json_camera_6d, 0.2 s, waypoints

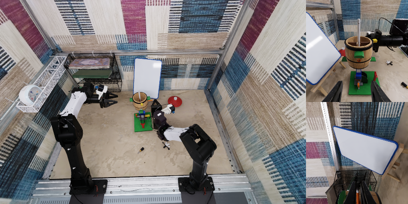R 16 -4 888, -9 -78 62, 2 62 78, 4. L -238 -19 853, 99 1 17, 10 79 -61, 45. Camera 902, -1 -62 -78
{"right": {"position": [0.016, -0.004, 0.888], "rotation": [0.996, -0.080, 0.041, 0.018, 0.622, 0.783], "gripper": 0.004}, "left": {"position": [-0.238, -0.019, 0.853], "rotation": [0.141, -0.618, -0.774, 0.098, 0.786, -0.610], "gripper": 0.045}}

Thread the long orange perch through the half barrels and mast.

{"right": {"position": [0.014, -0.005, 0.889], "rotation": [0.996, -0.075, 0.052, 0.006, 0.620, 0.785], "gripper": 0.000}, "left": {"position": [-0.237, -0.019, 0.853], "rotation": [0.141, -0.620, -0.772, 0.099, 0.784, -0.613], "gripper": 0.046}}
